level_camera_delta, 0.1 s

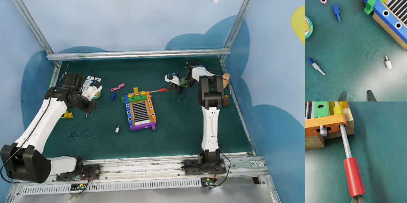R 94 903 661, -82 57 -1, 0 1 100, 0. L -282 757 455, 23 90 36, 85 0 -53, 21. Camera 946, 0 84 54, 100 0 0

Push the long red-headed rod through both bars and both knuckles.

R492490500503500500500 L500500500500500500499
